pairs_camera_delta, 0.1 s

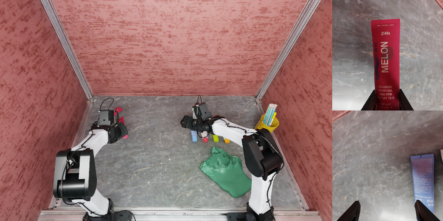R 122 78 986, -37 10 92, 91 26 33, 74. L -229 116 947, 18 10 98, 84 -54 -10, 27. Camera 898, 1 -64 -77

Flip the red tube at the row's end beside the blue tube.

R: position x=-31 y=-15 z=-28 rotation rx=+1.5 ry=-11.7 rz=+11.0 grip=+1 | L: position x=+41 y=-25 z=-24 rotation rx=+5.6 ry=+13.5 rz=-6.4 grip=-27
